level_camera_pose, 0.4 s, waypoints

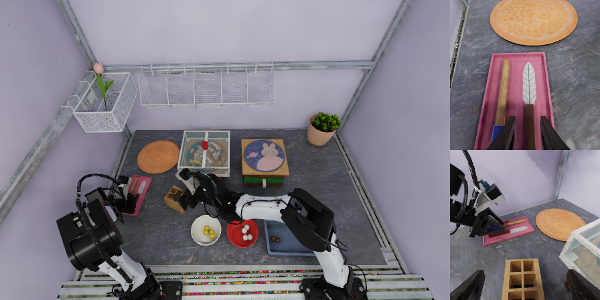R -176 726 432, -84 27 46, 48 -1 88, 88. L -400 845 458, 12 62 77, 99 0 -16, 27. Camera 887, -1 77 64, 100 1 0
R456682358416527546548499588088 L400711365512562577599500484027

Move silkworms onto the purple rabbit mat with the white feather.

R465672359423534555558500581088 L400716363512563577599498486027
